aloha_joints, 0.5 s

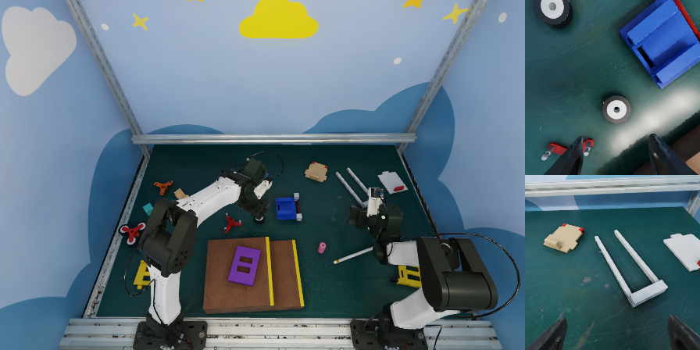R joints -1 90 22 41 -2 0, 384 -312 78, 90 0 -45, -1 -100 -1, 92. L joints -32 113 86 -46 2 3, 375 70 79, 24 -19 -95, -57 -82 2, 58. Camera -126 36 892, 63 1 -78, 0 -100 -1
[-0.554, 1.965, 1.506, -0.798, 0.037, 0.058, 0.63, -0.011, 1.563, 0.387, 0.712, -0.031, 0.009, 1.00]

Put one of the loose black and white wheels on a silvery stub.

[-0.578, 2.023, 1.521, -0.803, 0.010, 0.023, 0.63, -0.011, 1.563, 0.387, 0.712, -0.031, 0.009, 1.00]
